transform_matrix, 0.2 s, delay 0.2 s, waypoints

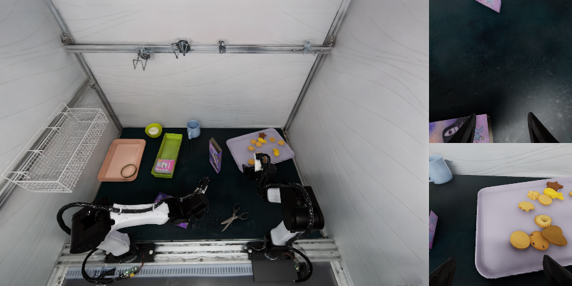R 396 -269 92, 88 21 -42, 20 -98 -7, 94. L 196 15 84, 55 -26 -80, -48 -88 -4, 58. Camera -125 -41 927, 63 -2 -78, -2 -100 1
right matrix: 0.424 0.197 0.884 0.396 0.025 -0.978 0.206 -0.269 0.905 -0.065 -0.419 0.092; gripper: 0.094
left matrix: 0.687 -0.477 0.549 0.196 -0.403 -0.878 -0.259 0.015 0.605 -0.044 -0.795 0.084; gripper: 0.058

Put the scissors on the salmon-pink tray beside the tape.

left matrix: 0.634 -0.591 0.499 0.165 -0.453 -0.807 -0.379 -0.045 0.626 0.015 -0.779 0.094; gripper: 0.059
